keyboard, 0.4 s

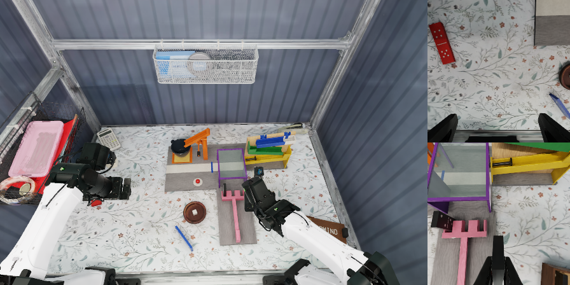R 148 789 394, 2 73 68, 100 -3 0, 10. L -335 707 361, -1 96 29, 100 1 2, 88. Camera 925, -1 78 63, 100 1 0

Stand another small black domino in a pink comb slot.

R> a40 f11 w16 i13 q3 l3 x6
